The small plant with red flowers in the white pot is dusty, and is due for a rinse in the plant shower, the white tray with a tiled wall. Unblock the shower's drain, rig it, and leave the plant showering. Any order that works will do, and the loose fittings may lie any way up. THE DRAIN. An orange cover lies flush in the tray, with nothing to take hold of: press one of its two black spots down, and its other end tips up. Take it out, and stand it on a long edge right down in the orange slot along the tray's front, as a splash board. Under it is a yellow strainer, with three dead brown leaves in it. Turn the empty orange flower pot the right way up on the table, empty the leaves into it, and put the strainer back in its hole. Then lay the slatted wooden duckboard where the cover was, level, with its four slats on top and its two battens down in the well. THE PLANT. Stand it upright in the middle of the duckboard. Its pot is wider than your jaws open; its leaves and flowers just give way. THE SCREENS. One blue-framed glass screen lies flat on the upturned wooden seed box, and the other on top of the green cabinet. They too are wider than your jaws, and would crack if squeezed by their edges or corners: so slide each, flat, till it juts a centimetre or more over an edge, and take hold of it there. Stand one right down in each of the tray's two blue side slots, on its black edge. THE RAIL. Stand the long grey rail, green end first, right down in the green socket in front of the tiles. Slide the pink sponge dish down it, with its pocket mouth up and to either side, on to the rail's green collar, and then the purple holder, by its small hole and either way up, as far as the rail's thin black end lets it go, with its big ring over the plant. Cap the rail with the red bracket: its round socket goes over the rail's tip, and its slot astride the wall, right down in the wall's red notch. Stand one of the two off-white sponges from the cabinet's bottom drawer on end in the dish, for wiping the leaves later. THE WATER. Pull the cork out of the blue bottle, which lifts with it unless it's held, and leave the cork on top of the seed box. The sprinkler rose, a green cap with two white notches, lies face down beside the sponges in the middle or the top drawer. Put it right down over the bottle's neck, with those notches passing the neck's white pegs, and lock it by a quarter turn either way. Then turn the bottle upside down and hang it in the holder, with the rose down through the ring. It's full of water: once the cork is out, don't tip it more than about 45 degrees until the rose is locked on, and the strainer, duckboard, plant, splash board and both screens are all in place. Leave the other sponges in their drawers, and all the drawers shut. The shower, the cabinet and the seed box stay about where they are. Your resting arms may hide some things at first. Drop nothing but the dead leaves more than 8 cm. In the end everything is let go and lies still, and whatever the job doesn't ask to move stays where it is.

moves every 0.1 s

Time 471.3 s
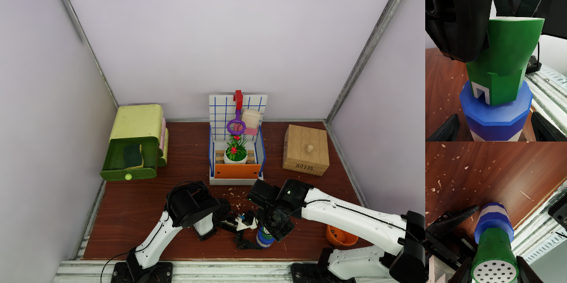C551 R551692304503600504560502420046 L547707307593514467466502406081

R500500500500500500490
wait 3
L500500500500500500469
L500500500500500500469
L500500500500500500484
L500500500500500500491
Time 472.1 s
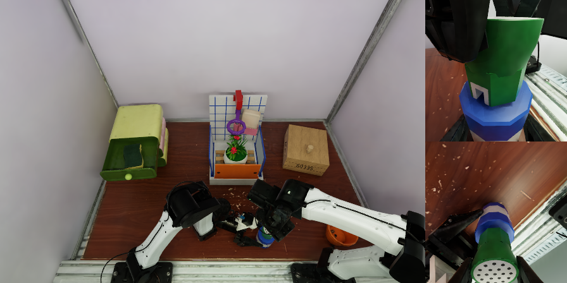C551 R551692304502600504560502420046 L547707306593514467466502406060

L500500500500500500491
L500500500500500500491
R500502500500491500490
R500503500500483500490
R500503500500472500490
R500503500500465500490
R501503500500464499490
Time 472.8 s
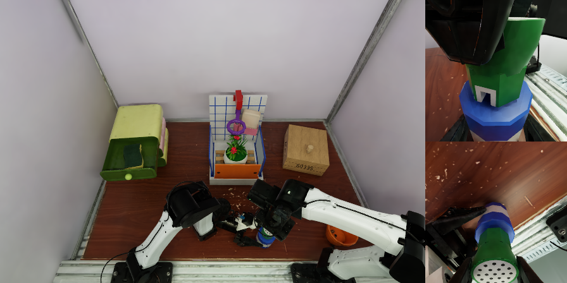C551 R551692305501600505578502437046 L547707306593514467466502406060

R501503500500465499490
R501503500500467499490
R501503500500467499490
R501503500500468499490
R501503500501468499490
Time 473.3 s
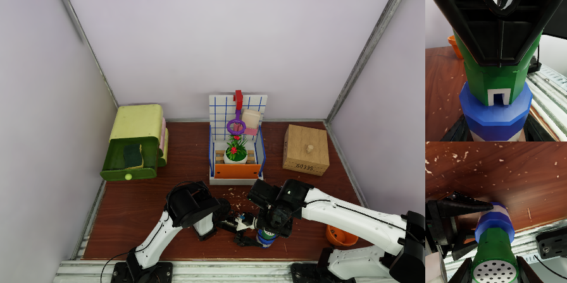C551 R552692307499600505596503471046 L547707306593514467466502406060

R501503500501468499490
R501503500501468499490
R501503500501468499490
R501503501501468499490
R501503500501468499490
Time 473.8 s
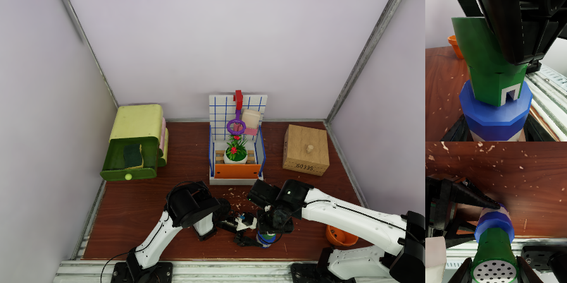C551 R552692310497600504600503506046 L547707306593514467466502406060

R501503501501468499490
R501503501501468499490
R501503501501468499490
R501503501501469499490
R501503501501469499490
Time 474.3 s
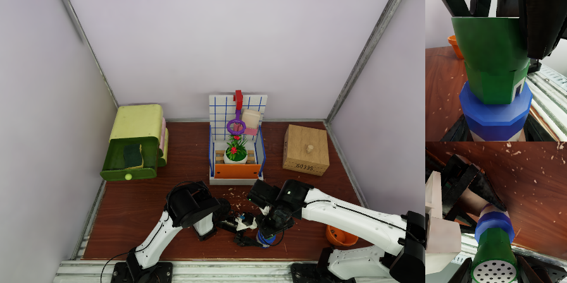C551 R551692312495600503591503541046 L547707306593514467466502406060

R500503501501471499490
R500503501501474499490
R501503501501482499490
R501503501501488499490
R501503501500493499490
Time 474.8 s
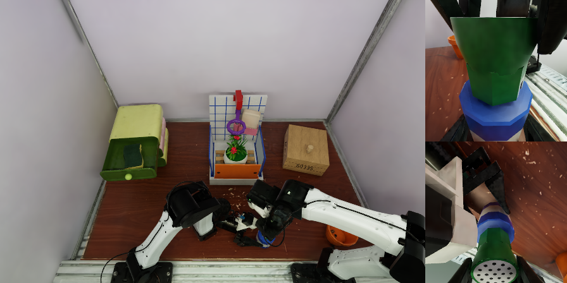C551 R550692313495600502580503560046 L547707306593514467466502406060

R501503501500496499490
R500503501
R500503500
R500503500
R501503501
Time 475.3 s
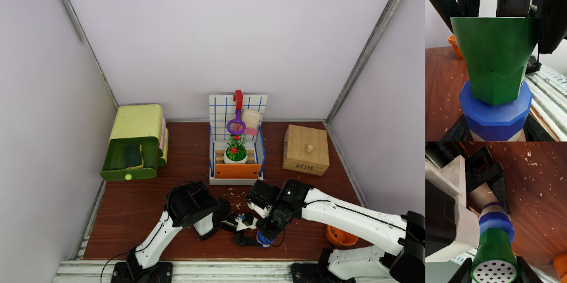C551 R550692313495600502578503563046 L547707306593514467466502406060

R501503501 L500500500500500500527
R500503501 L500500500501500500527
R500503500 L500500500500500500517
R500503500
R500503501
R501503501
R501503500 L485499503500501504500
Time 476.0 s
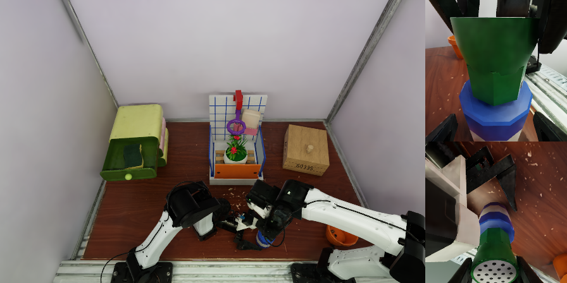C551 R550692313495600501577503563046 L547707306593514466466502406085

R501503500 L470498506499502508500
R501503500 L472497504499502508500
R500503501 L470490508498500506500
R500503501 L467489507495499507500
R500503500 L468494503494499507500
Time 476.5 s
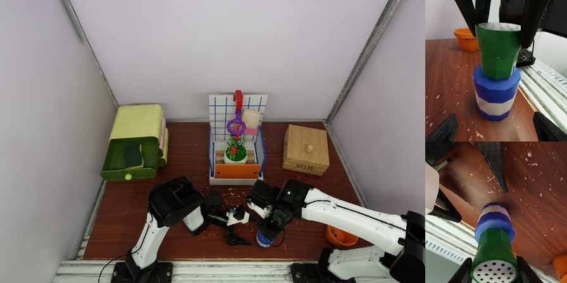C551 R550692313495600501577503563046 L537704311593521469469497405085

R501503500 L465491507489496507500
R501503500 L463493506483495508500
R500503501 L468497502484496507500
R500503501 L471495502481495508500
R501503500 L472494500478494509500
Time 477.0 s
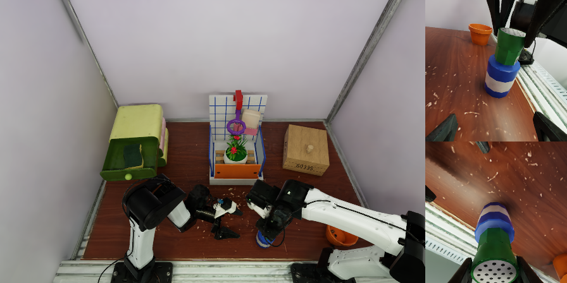C551 R550692313495600501577503563046 L526701316594524474478482404085

R501503500 L469492500474492511500
R501503500 L468490503472491511500
R500503501 L469491502470491512500
R500503501 L470493499468491513500
R500503500 L471493498467491513500
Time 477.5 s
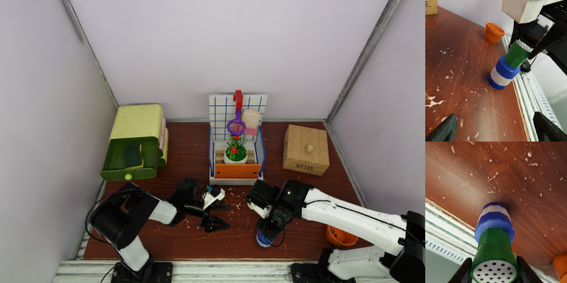C551 R550692313495600501577503563046 L515695323594529482496456410085

R500503500 L473492498467490512500
R501503501 L476489500467490512500
R500503501 L478485502468489511500
R500503500 L481482503469489511500
R500503500 L481482503468488511500
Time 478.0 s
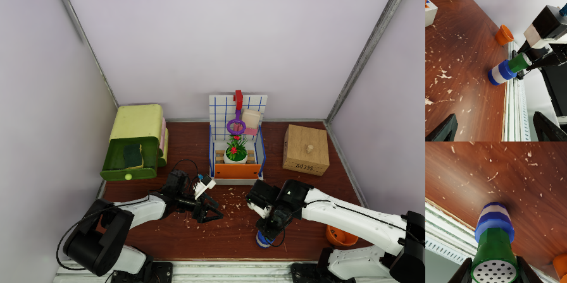C551 R550692313495600501577503563046 L508688328592536486516431429085

R502493499 L482483503468488511500
R504484498499500498490 L483484504468487512500
R501474502503500499490 L484484504468486512500
R495466505506499501490 L485483504469486512500
R483463512514497504490 L486483503469485512500
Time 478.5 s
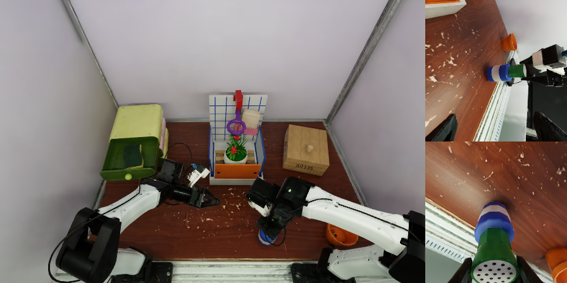C551 R550687314498600505576498565046 L503681334589544488535416458085

R475464517520496506490 L487483503470485512500
R470466517523495506490 L489483503470485512500
R468466517524495507490 L490482503470485512500
R465464519524496508490 L491483503470485512500
R464462521523497510490 L492486502470485512500
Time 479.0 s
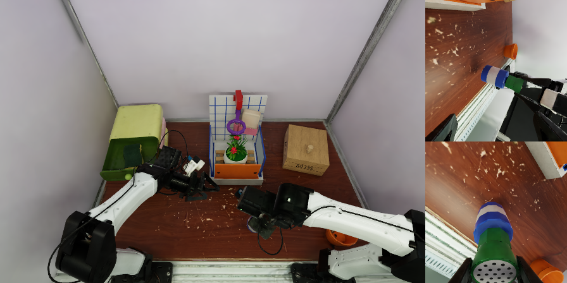C551 R542679318495596526568484572046 L501674338586551489549414486085

R463460522523497511490 L494490501469485512500
R462458523523496511490 L495492501468485512500
R461457522524496511490 L497492500469486512500
R460455523525495512490 L499491500469486512500
R461455521525495512490 L500493498470486511500
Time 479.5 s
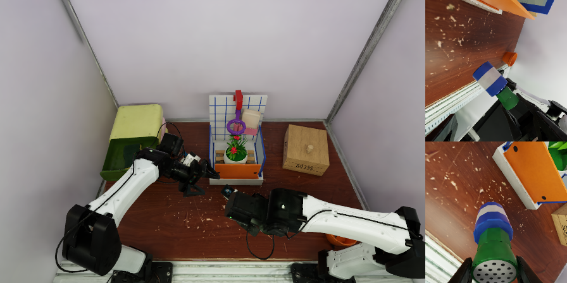C551 R529668324487586550561467572046 L500668342580558487559423523085

R464456520523495512490 L501495495472487511500
R469458517520497512490 L500498494476490509500
R471461515518498512490 L501499495478491509500
R474463512515498512490 L501500495480491508500
R475464510513498512490 L502500495481492507500
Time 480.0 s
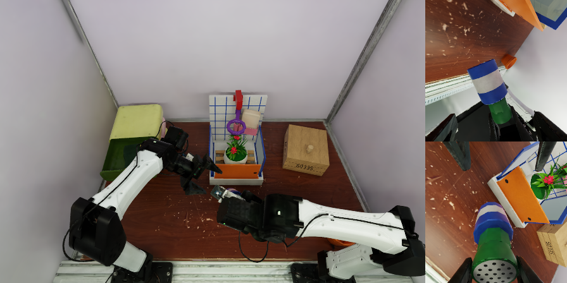C551 R521662327482576562556456570046 L501666342577562483562435545085

R477465509511499512490 L501500494483493506500
R479467508510500512490 L501501495486494506500
R482470507508501511490 L502501496487495505500
R485472507507501511490 L504500496488496505500
R487473506506502511490 L505499498488496505500
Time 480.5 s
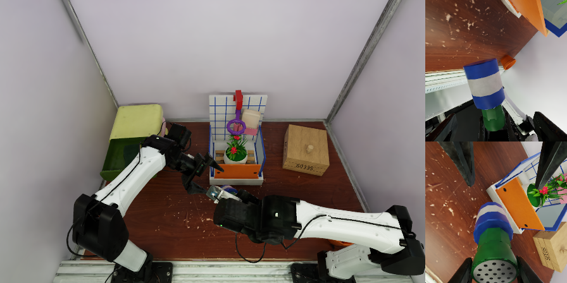C551 R518660328480573565554453570046 L502665343575563481561443555085

R488473506505502511490 L505499497488496505500
R488473505505502511490 L502500496490497505500
R488473505505502511490 L500502495492498504500
R490477505504502510490 L498503495493498503500
R494486503503502507490 L498504495494499503500
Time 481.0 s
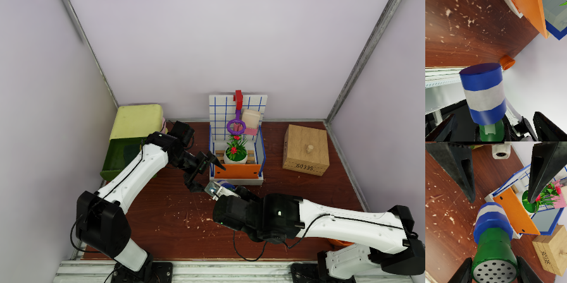C551 R516654329476569568558454568046 L504664343574564480561447559085

R498493502502501504490 L499504495494499503500
R500496500 L499504495494499503500
R501497500 L499503496495499502500
R501498499 L499501498497500501500
R502498499
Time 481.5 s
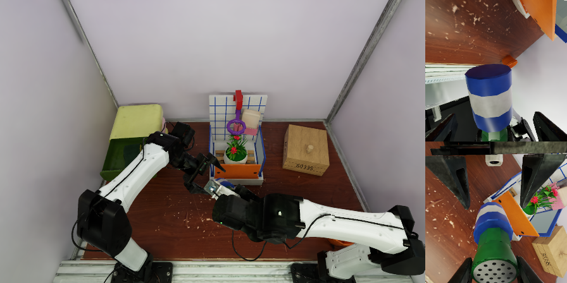C551 R515653330475568569559454566046 L503665342573564477562452562085

R502499499
R502499499
hold
hold
R500502500
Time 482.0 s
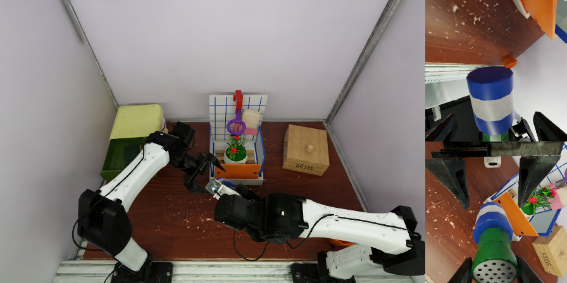C551 R515653330474567569560455566046 L503665342573564477562452562085

R500503500
R500503500
R500502500
R500503500
R500503500
R500503500
R500502500
R500502500
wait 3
L506505499498499502500
L512511498497497503500
L510510498497497503500
L510513498497497504500
L508516498496497505500
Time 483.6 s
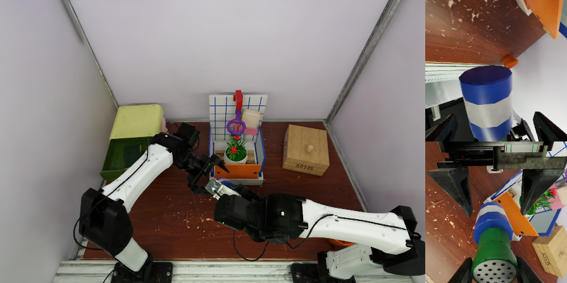C551 R515653330474567569560455566046 L507666341572565476563453562085

L508518496495498505500
L506517497496498505500
L504516498497497504500
L504514498498497503500
L504514498498498503500
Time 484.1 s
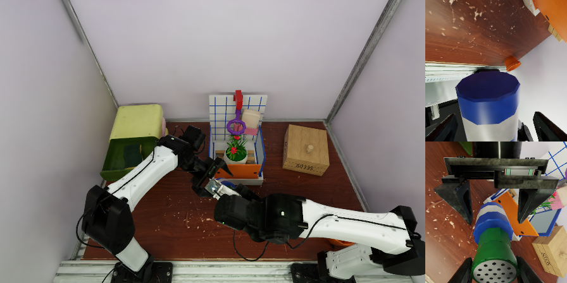C551 R515653330474567569560455566046 L509669339571566474564456563085

L504513497498498503500
L504513497498498503500
L503514496498498503500
L501512497498498503500
L500510499498498503500
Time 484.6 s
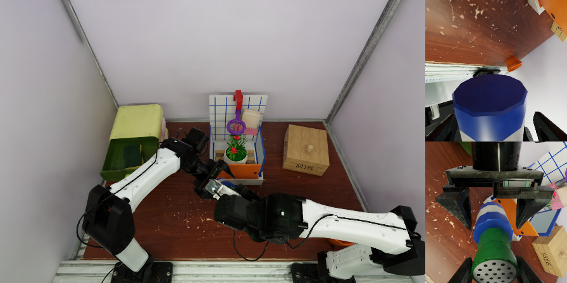C551 R515653330474567569559455566046 L511671338571566473564457564085

L499508500499498503500
L499508499499498503500
L499508499499498503500
L499507499
L499504500
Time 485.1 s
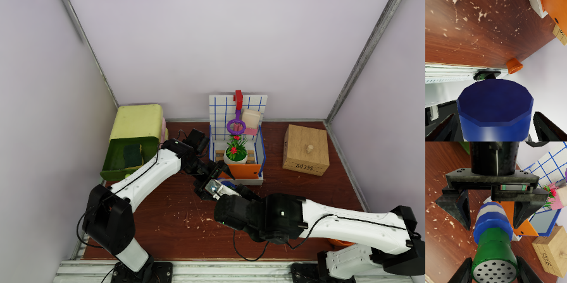C551 R515653330474567569559455566046 L511673338569567474564459565085

hold
hold
L499501499500501500462
L499500499500501499462
L500500499500501499481
